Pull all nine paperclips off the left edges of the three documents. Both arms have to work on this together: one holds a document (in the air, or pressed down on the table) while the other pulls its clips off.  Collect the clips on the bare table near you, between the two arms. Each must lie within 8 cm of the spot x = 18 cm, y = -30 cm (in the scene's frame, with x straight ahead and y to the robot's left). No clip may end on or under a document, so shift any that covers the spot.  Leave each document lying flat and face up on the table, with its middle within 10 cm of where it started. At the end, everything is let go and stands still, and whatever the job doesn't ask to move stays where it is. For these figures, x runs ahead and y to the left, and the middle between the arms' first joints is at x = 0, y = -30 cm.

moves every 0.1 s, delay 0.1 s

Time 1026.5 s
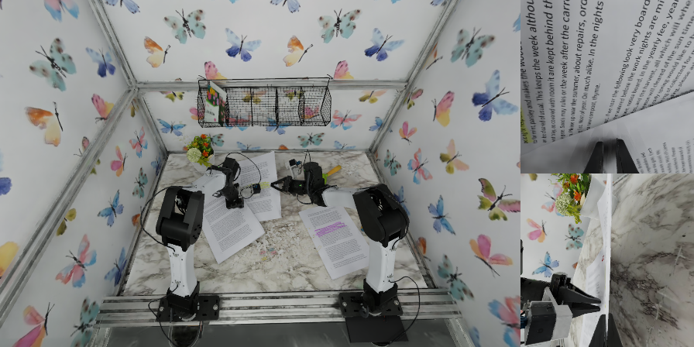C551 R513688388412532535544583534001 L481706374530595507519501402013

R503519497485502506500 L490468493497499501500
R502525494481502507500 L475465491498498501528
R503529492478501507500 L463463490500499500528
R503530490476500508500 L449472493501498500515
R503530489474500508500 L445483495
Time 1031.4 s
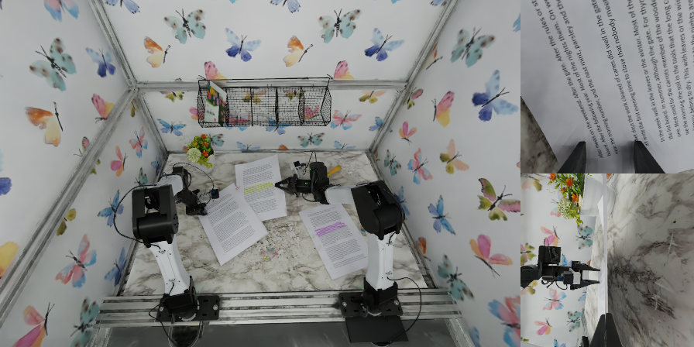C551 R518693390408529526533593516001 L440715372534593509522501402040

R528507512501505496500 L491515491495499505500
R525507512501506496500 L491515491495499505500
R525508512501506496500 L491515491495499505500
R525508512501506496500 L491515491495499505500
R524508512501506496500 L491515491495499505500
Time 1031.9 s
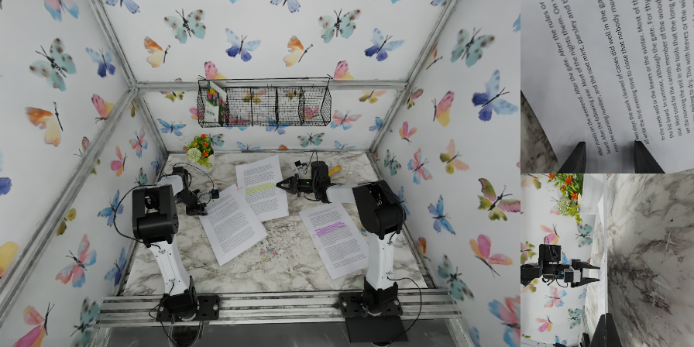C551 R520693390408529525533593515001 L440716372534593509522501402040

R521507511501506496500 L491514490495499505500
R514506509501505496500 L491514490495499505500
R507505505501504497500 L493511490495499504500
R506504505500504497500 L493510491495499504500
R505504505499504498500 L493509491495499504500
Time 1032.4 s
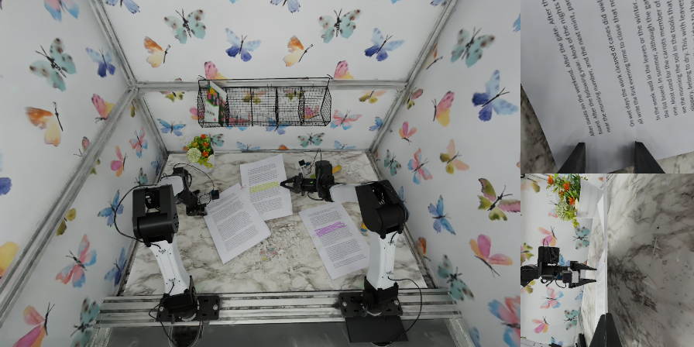C551 R524693392408530527535592517001 L440717372533594510522502402040

R505504504499504498500 L493509491495499504500
R505503504499504498500 L493509491495499504500
R504502504499504498500 L493509491495499504500
R504502504500503499500 L493509491495499504500
R504501503500503499500 L493509491495499504500
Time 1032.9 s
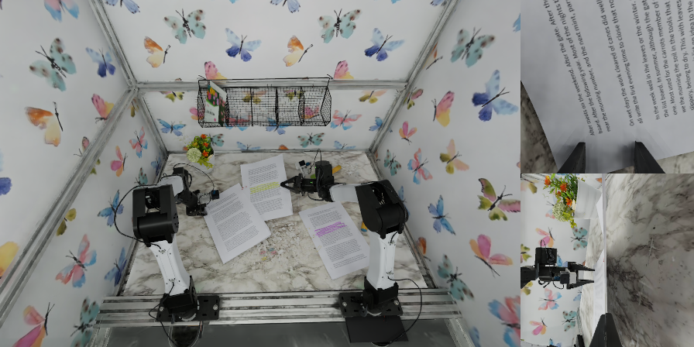C551 R524694392409531527536592516001 L440717372533594510522502402040

R503500503 L493509491495499504500
R502500502 L493509491495499504500
R493495493500495502500 L495508491496499503500
R474492479502487504500 L495507491496499503500
R470491476503485504500 L495507491496499503500
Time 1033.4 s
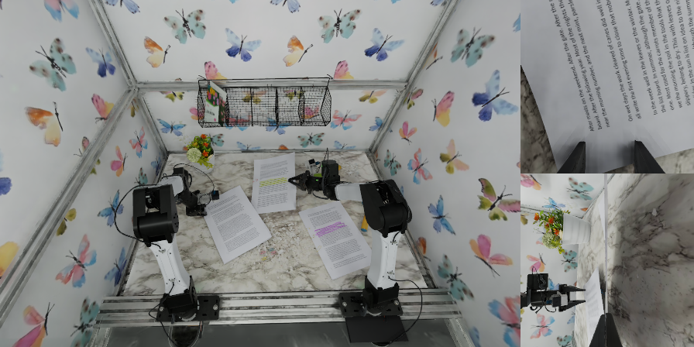C551 R533697399416536541542590507001 L439717372533594509522502403040

R474492478503486504500 L495507491496499503500
R483494482502488504500 L495507491496499503500
R491495486501490504500 L495507491496499503500
R495496489499492504500 L495507491496499503500
R496497490499493504500 L495507491496499503500
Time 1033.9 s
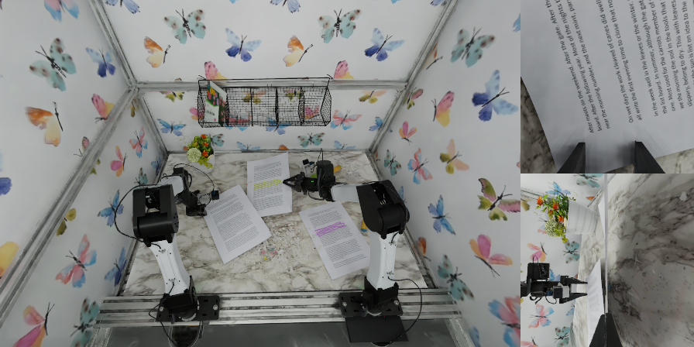C551 R527695396413534536541590514001 L439717372532594509522502403040

R497498492498495503500 L495507491496499503500
R498498495498497503500 L495507491496499503500
R499498498498499502500 L495507491496499503500
L495507491496499503500
L495507491496499503500
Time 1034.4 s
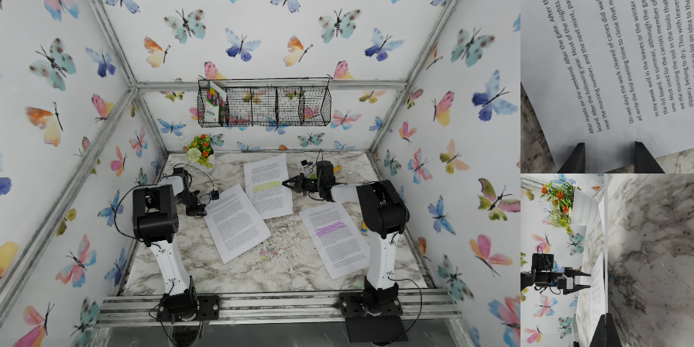C551 R526695394411532531538591516001 L439717372532594509522502403040

L495507491496499503500
L495507491496499503500
L495508491496499503500
L495508491496499503500
L495507491496499503500
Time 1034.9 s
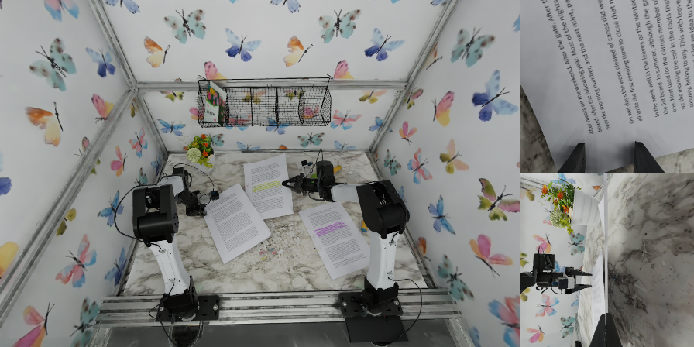C551 R526695393411532531538591514001 L439717372532594509522502403040

L495507491496499503500
R501499501 L498503496496499503500
R501497501502500500500 L501498501496499503500
R501496501 L501490501496499503500
R501495501 L500482500496499502500
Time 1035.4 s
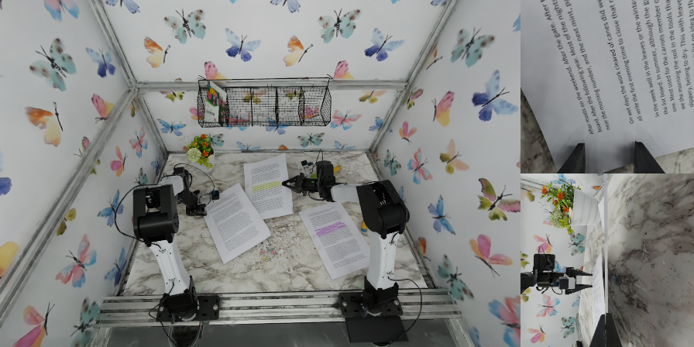C551 R526695393410532531538592514001 L439717372531595507521501402040

R501494501503500501500 L500471500
R501493502504500501500 L502461501
R501492502505501501500 L505453503501498496500
R501492503505501500500 L507448504502498496500
R502491503506501500500 L508449502503498495500
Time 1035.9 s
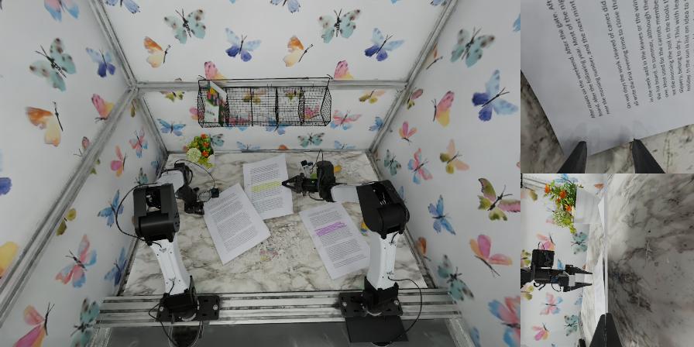C551 R526694393410531530536592513001 L437712372526597501521496402040

R502490504506501500500 L508448502504498495500
R497490501506501500500 L508452502505498495500
R493491499505501500500 L508456503505498495500
R490492497505501500500 L508462503506498495500
R486492496505501499500 L508466504506498495500
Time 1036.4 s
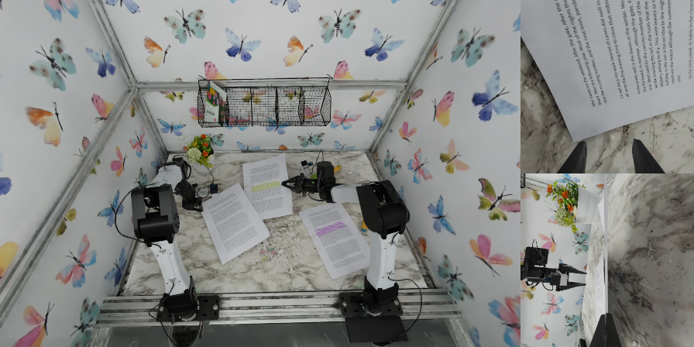C551 R525693392409529529535593514001 L437706371526597500521494402040

R485492496505502499500 L508467505506498495500
R486492497505503499500 L508468505507498495500
R487492498506504499500 L508468506507498495500
R487493499506504499500 L507468506507498495500
R487493500506504499500 L507471507507499495500
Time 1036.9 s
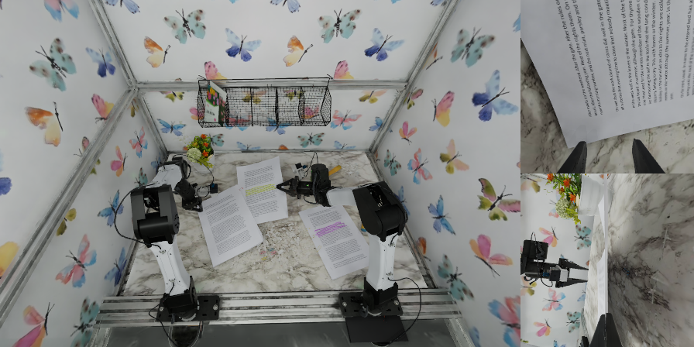C551 R518693387409529528534593514001 L437703371526597501522495403040

R487493500506504499500 L507479505505499496500
R488493500506504499500 L506491501502499497500
R489493500505504499500 L504500499
R493492502505504499500 L502503499
R497491505506504499500 L502503500
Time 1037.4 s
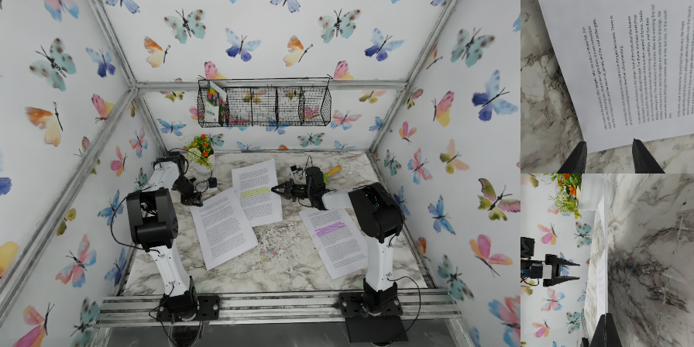C551 R513694384408529528534593514001 L439697372529595506523499403040

R500492507506504499500 L501503500
R501492507506504499500 L500503500
R501493506505504499500 L500503500
R501493506505504499500 L500503499
R501494505505503499500 L500503500
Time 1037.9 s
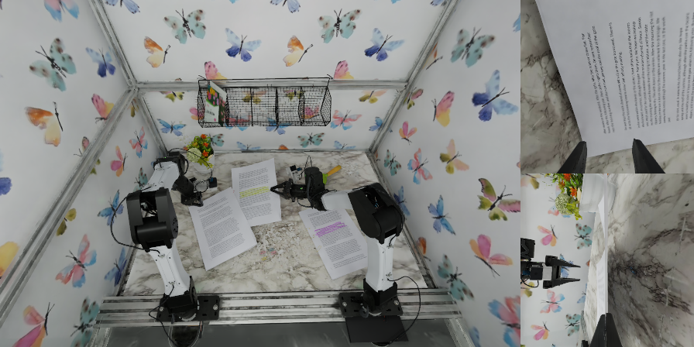C551 R513693385409529530535592515001 L439697372529595506523499403040

R500495503504502499500 L499503500
L499503500
L499503499
L499503500
L499502500
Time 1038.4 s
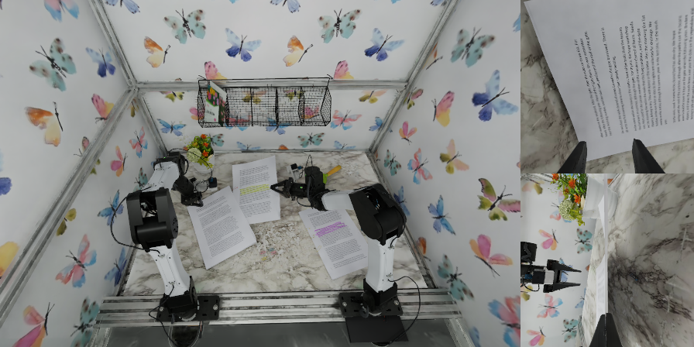C551 R513691386410529533536592518001 L439698372529595506523498403040

hold
hold
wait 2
R505502499498501499500
R510502498496502498500
R515503498495504497500
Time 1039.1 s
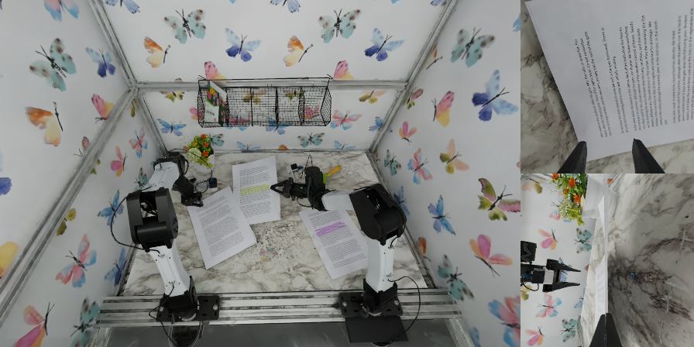C551 R513691385410529533536591518001 L439698372529595506523499403040

R519504498494505497500
R522507499493506496500
R524510500492506496500
R523511500491506496500
R522510499491506496500
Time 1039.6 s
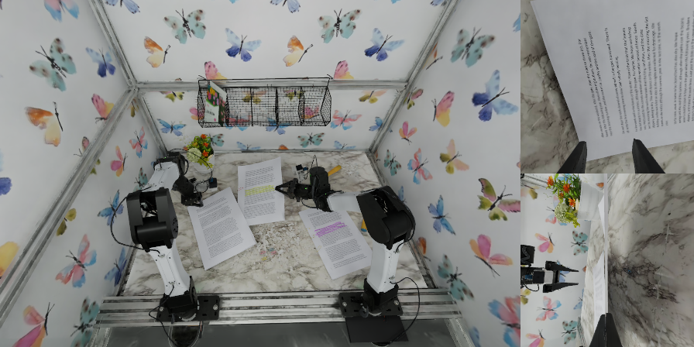C551 R520691384413533536540591511001 L439698372529595506523499403040

R522511498491506496500
R522512497491506496500
R518515498492506496500
R515517498492505496500
R510518499492505496500
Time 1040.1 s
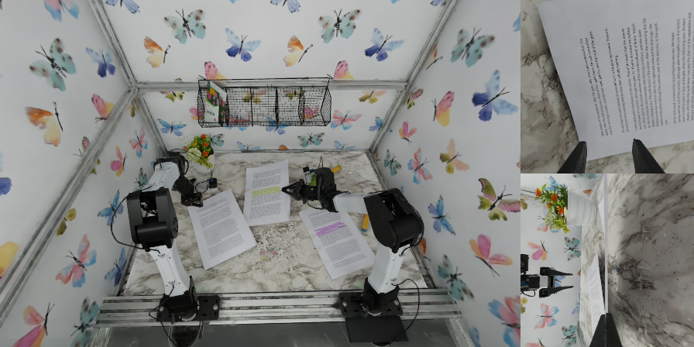C551 R526693384417539539544590503001 L439698372529596506523499403040

R508519500492505497500
R507515501494504498515
R505513500494503498515
R504511500495502499512
R504511500495502499500
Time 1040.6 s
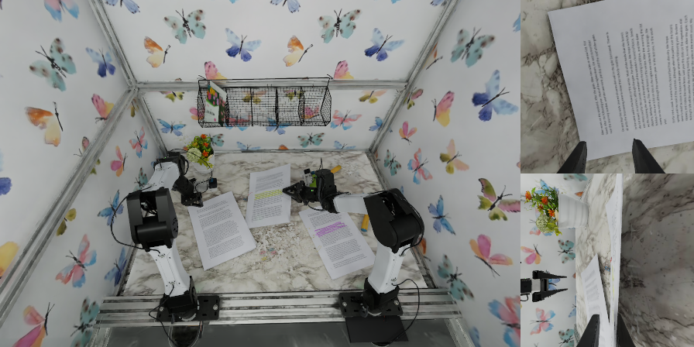C551 R527695384418542540546589500015 L439698372529596506523499403040

R505510500495502499500
R504510500495502499500
R504511500495502499520
R503511500496502500520
R502513500497501500530 L515501506501504497490
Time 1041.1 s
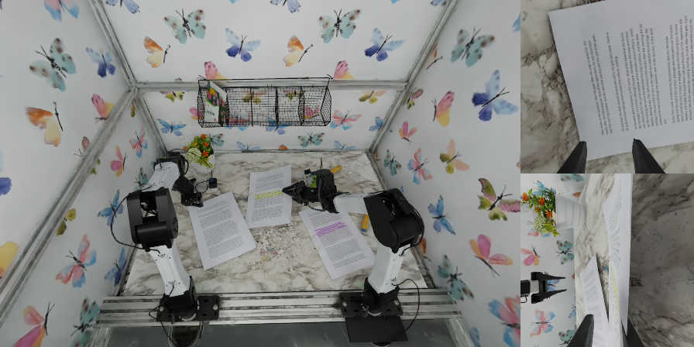C551 R527696384419543540546589498035 L439698372529596506523499403040

R501515500498500500521 L529502512501508495490
R500516501499500500531 L544502519501512493494
R500515501499500500521 L555501522502515490500
R500513501500500500530 L558499521501516489500
R500513502501500500520 L557498518500516488500
